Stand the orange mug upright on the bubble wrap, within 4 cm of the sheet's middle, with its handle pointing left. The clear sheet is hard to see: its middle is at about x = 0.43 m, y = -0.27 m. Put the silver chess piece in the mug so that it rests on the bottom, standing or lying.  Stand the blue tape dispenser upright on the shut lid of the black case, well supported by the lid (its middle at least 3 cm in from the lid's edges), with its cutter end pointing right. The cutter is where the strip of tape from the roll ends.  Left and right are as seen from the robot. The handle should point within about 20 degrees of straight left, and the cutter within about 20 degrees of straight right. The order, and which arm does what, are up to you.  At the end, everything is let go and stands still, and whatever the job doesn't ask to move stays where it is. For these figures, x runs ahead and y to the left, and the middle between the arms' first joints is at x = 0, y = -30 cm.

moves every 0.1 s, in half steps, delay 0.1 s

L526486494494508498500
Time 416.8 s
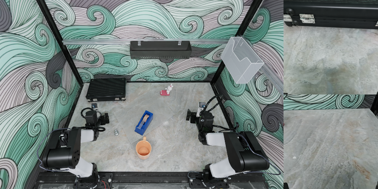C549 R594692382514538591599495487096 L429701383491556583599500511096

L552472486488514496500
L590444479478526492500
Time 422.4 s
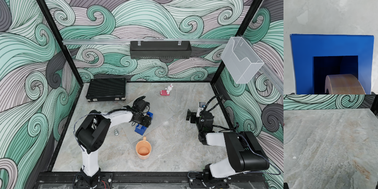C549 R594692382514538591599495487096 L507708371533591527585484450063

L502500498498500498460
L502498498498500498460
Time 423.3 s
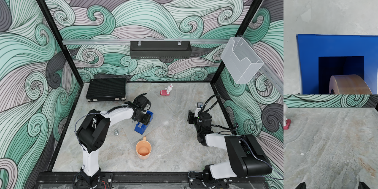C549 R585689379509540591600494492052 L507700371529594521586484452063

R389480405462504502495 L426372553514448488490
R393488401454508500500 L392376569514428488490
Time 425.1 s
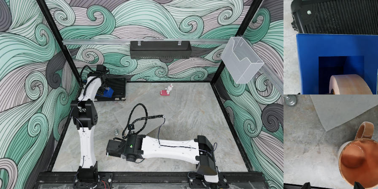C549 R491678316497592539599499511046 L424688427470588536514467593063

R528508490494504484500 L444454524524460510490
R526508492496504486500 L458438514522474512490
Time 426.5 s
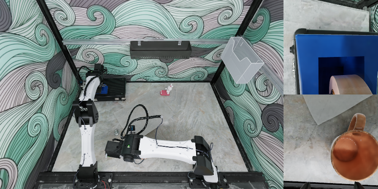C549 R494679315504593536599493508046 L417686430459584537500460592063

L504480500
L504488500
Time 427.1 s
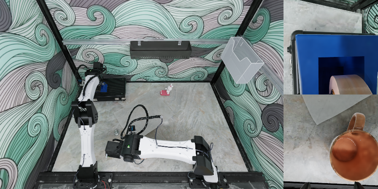C549 R494679315504593536599492508046 L417682430459582539500457590063

L504512500
L502512500
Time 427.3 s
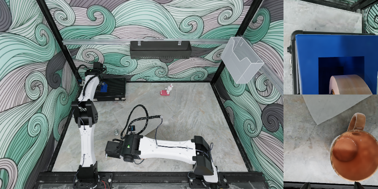C549 R494679315504593537599493508046 L417682430459582539500457590063

L502512500
L502512500
L502510500
L502510500
R502520512500502500500 L502520502
R502544524500506500500 L502530502
R502560530500506500500 L500538504
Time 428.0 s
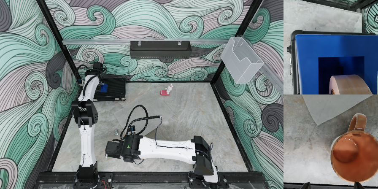C549 R495682316505593537599491508046 L417682430459582539500457590063

R496558536500508502500 L500542504
R492554534500506504500 L500534506
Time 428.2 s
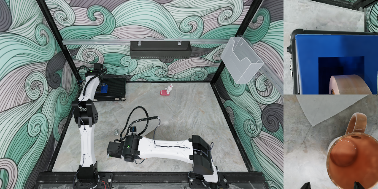C549 R496687318507593536599491506046 L417685430459583538500458591063

R488548528 L500526508
R490544522 L500524508
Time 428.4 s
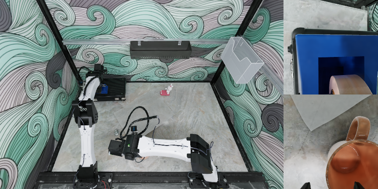C549 R496690320506593536600492504046 L417686430459583539500458591063

R492538518 L500524506
R494532516 L500522504
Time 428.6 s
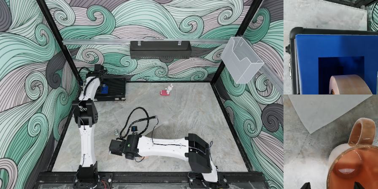C549 R495693321506593537600493503046 L417687431459583539500457590063

R496528516 L500524504
R496528514 L500526502
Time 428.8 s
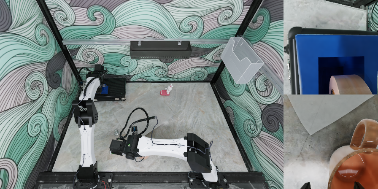C549 R495694322505593537600493503046 L417687431459582539500457590063

R498528514 L500526502
R498528514 L500526500
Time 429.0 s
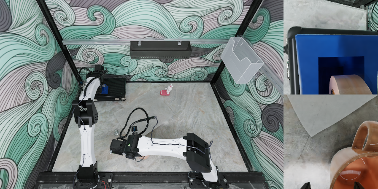C549 R495696322505593537600494503046 L417688431459582539500457590063

R500524512 L500524502
R500520510 L500522500
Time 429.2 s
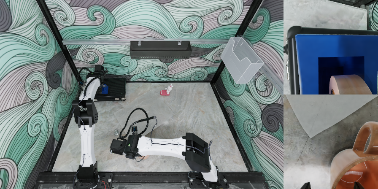C549 R495697323505593537600494503046 L417688431459582539500457590063

R500514508 L500520500
R500512506 L502520500
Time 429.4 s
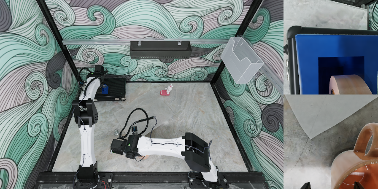C549 R495697323505593537600494503046 L417688431459582540500457590063

R500512506 L500520500
R500512506 L500516500
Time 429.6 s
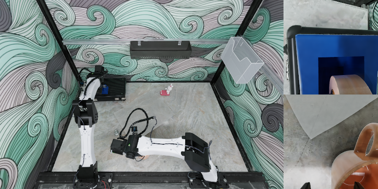C549 R495697323505593537600494504046 L417689431459583539500457590063

R502510504 L500512500
R500504502 L502510500
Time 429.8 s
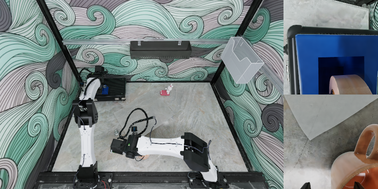C549 R495699324506593537600492504046 L417690431460583539500457590063

L500510500
L500508500
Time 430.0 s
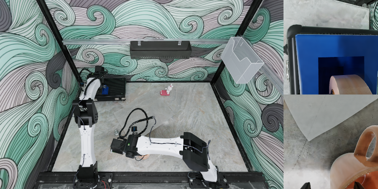C549 R495699324506593537600492504046 L417690431460583539500457590063

L500508500
L500508500
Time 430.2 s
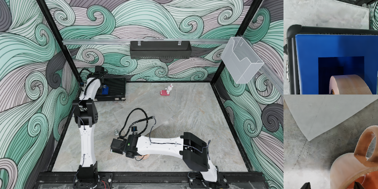C549 R495699324506593537600492504046 L417690431460583539500457590063

L500508500
L500508500
L500506500
L500504500
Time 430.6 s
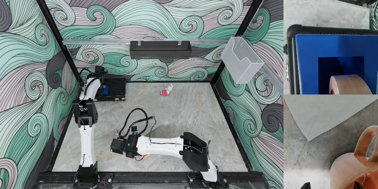C549 R495699324506593537600492504046 L417690431460583539500457590063

L500504500
L500504500
L500504500
L500504500
L500504500
L500504500
L500504500
L500504500
L500504500
L500504500
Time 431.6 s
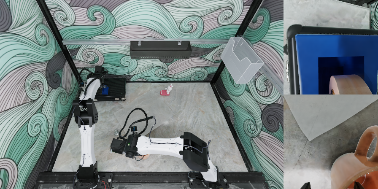C549 R495699324506593536600492504046 L417690431460583539500457590063

L500504502500498500514
L500504502500500500506
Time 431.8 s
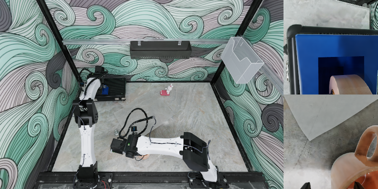C549 R495699324506593536600492504046 L417690431460583539500457590063

L500504506500498500518
L500508494494498500509
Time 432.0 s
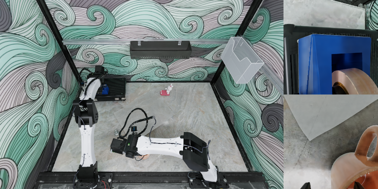C549 R495699324506593536600492504046 L417689433460581542500454589074

L500510492492498500522
L500516488490498500516
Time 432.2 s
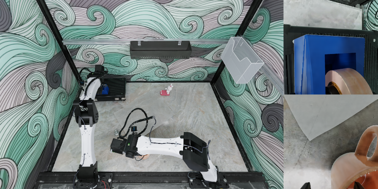C549 R495699324506593536600492504046 L417689435459581543500453588087

R500500500500500500460 L500516484488498500509
R502500500500500500460 L500518480488498500500
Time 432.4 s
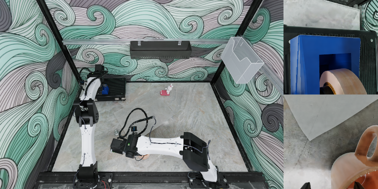C549 R495699324506593536600492504027 L417688436459580544500452588095

R502500500500500500474 L498520476486498500500
R500502500500500500492 L498520476486498500500
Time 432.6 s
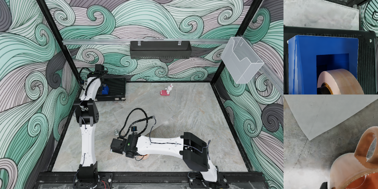C549 R495699324506593536600492504009 L417688436459580543500452588095

R500500500500500500492 L500520476488500500500
R500500500500500500492 L500518480490500500500
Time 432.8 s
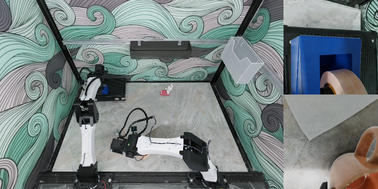C549 R495699324506593536600492504009 L417689435459581542500455589095

R500476500 L510494474492500500500
R500454500 L520462470
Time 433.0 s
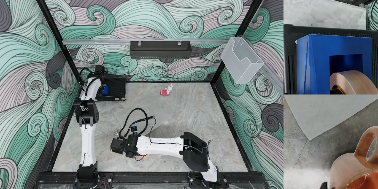C549 R495699324506593536600492504009 L417691433459583539500457591095

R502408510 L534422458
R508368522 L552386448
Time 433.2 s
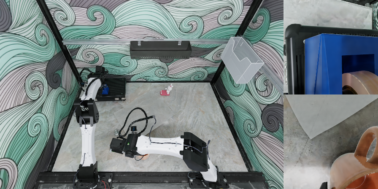C549 R494695323505594535600493504009 L418692430459584535499461592095

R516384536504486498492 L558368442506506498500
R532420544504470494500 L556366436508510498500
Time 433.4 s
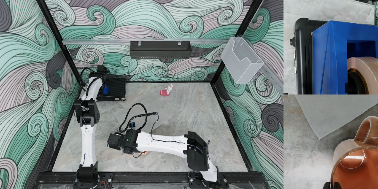C549 R490683326500594535600498505000 L423686427459584535501462592095

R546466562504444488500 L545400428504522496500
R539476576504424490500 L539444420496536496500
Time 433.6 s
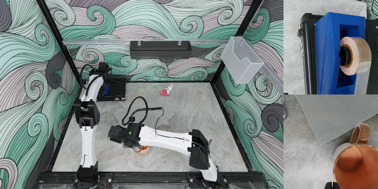C549 R495682331502594535599493513000 L426677422460584537503461592095

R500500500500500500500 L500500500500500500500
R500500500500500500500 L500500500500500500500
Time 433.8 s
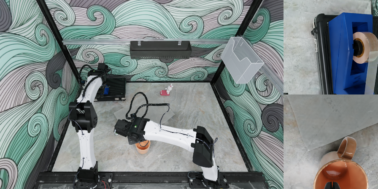C549 R500682338502594534597490522000 L427676415462586535508465593095

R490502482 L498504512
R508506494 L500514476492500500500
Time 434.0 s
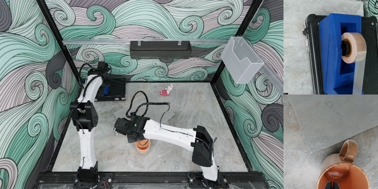C549 R496682334500594535597492521000 L427679419461585535507464593095

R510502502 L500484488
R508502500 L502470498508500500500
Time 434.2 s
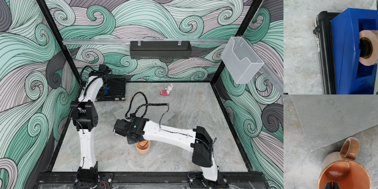C549 R497682335501594534597491521000 L427680417461586533507467594096

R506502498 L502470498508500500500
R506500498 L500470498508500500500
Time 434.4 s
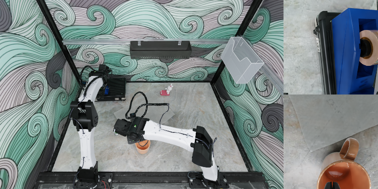C549 R497682334501594534597491521000 L427680417461586533506467594096

R506500500 L500472498508500500500
R504496500 L500474498506500500500
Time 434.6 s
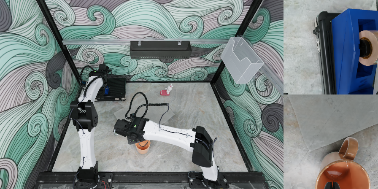C549 R498683334502594534597490521000 L427679417461586534506466594096

R502496500 L500482500
R500492502 L502494500
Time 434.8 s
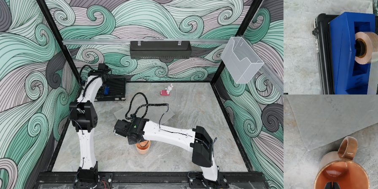C549 R498683334503594534597490521000 L427677417461585536506464593096

R498492502
R498492502
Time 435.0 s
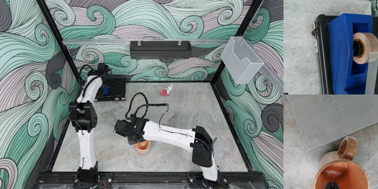C549 R498683334503594534597490521000 L427677417461585536506464593096

R492496494502504504540
R486500484504510504540
R478510472504516506531
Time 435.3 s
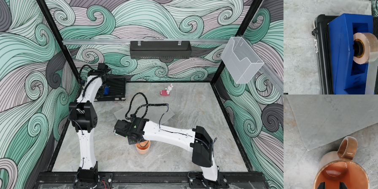C549 R498683334503594534597490520039 L427677417461585536506464593096

R472518466506524506507
R470532472506524506500
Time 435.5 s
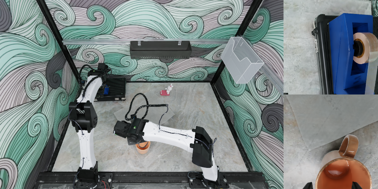C549 R497683331502594535598492516045 L427677417461585536506464593096

R474546486506526504500
R482558506504520502500
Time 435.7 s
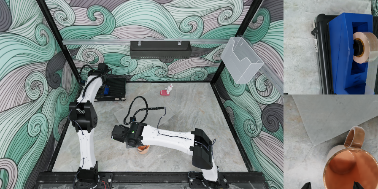C549 R495684328502594535599494513045 L427677417461585536506464593096

R490562514504514500500
R496560516504510498500
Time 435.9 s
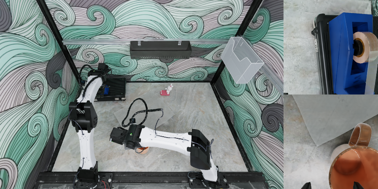C549 R493688329501593536599495510045 L427677417461585536506464593096

R496546516502508496500
R494542516502508498500
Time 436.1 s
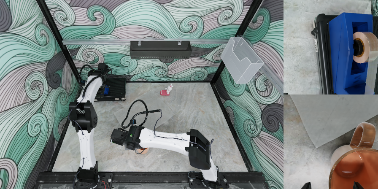C549 R494690329502593536599495509045 L427677417461585536506464593096

R496540516502506496500
R498542514502506496500
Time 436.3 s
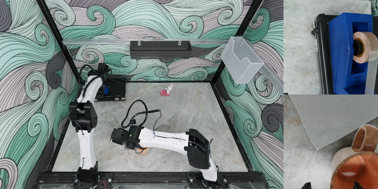C549 R493691330501593536600496508045 L427677417461585536506464593096

R500544514502504494500
R502546512502504494500
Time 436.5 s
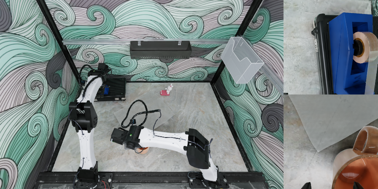C549 R493692331500593536600497508045 L427677417461585536506464593096

R502546512502504494500
R502540510500504494500
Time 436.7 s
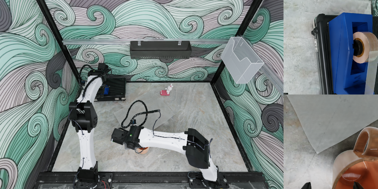C549 R493693331501593536600496507045 L427676417461585536506464593096

R502534510500504494500
R502530508500502494500
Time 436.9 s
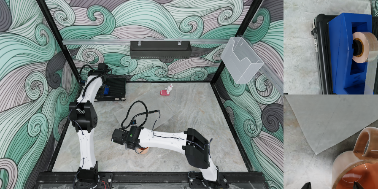C549 R493694332501593537600496507045 L427676417461585536506464593096

R502530506500502492500
R502530504500502492500
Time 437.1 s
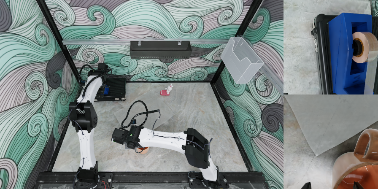C549 R493694332500593537600497507045 L427676417461585536506464593096

R502528504500502492500
R502524504500502494500
